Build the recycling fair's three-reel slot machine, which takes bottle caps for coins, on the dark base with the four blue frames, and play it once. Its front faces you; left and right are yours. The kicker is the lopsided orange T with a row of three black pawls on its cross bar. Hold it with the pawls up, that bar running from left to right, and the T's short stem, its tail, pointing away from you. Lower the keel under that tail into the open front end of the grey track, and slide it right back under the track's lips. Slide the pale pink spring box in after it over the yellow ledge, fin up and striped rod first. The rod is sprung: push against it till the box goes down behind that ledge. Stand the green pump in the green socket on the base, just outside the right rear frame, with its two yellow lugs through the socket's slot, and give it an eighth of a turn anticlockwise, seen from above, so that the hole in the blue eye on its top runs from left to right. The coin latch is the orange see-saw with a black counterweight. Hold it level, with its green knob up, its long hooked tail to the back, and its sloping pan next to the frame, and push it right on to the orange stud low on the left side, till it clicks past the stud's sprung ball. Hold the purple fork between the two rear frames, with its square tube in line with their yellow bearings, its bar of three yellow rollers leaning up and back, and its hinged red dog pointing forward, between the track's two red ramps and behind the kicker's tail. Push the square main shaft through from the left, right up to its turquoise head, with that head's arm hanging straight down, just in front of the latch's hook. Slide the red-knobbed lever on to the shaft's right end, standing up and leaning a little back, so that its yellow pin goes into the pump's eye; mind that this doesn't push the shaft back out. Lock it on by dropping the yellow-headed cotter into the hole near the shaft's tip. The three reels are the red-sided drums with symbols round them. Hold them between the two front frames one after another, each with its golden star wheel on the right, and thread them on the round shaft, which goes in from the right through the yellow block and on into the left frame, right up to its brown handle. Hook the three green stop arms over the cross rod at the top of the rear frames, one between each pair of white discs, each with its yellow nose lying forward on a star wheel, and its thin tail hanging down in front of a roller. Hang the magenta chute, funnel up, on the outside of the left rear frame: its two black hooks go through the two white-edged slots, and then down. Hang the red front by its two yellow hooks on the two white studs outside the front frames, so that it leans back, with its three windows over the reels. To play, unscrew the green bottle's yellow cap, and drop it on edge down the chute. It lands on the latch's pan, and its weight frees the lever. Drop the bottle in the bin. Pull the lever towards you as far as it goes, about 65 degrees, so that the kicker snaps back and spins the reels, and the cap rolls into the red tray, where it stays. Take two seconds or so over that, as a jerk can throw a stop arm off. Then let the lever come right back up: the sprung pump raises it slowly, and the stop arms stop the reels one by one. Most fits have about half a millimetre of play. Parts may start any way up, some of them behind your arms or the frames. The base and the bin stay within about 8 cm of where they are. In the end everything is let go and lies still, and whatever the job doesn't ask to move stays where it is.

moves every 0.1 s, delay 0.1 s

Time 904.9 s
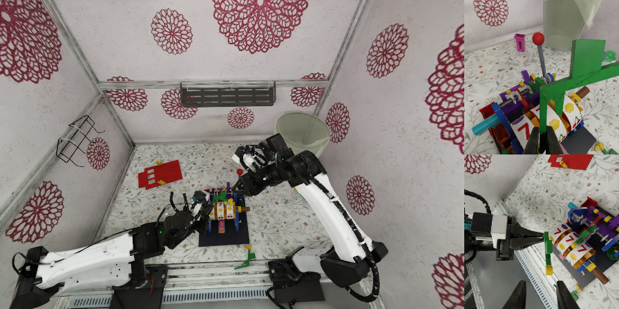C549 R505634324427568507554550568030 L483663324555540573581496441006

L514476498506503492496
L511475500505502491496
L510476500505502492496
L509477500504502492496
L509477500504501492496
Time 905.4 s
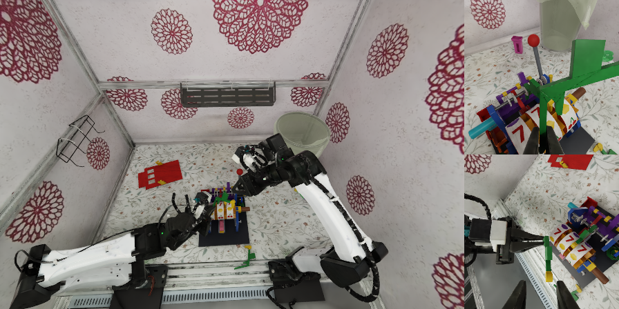C549 R505634324427568507554550568030 L485663323556539573580497440006

L509477500504501492496
L508479500504501492496
L506484501503501494496
L504491501502501496496
L502495500
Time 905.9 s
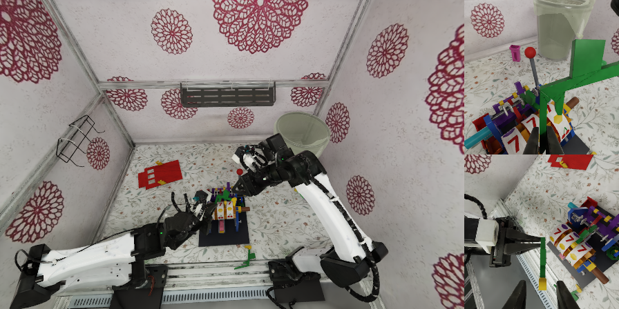C549 R505634324427568507554550568030 L487658323559533573579495439006

hold
hold
hold
L500502500
L500502499
hold
L500502499
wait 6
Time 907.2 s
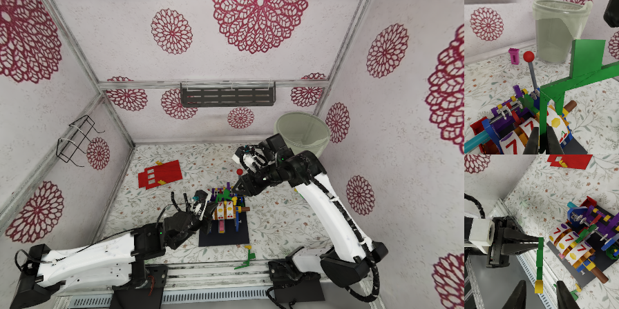C549 R505634324428569507554550568030 L487656323560532573578494438006

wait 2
R496503501
R493506501
R487511501500502499500
R484514503500503499500
R484515504500504499500
R489510507501504500500
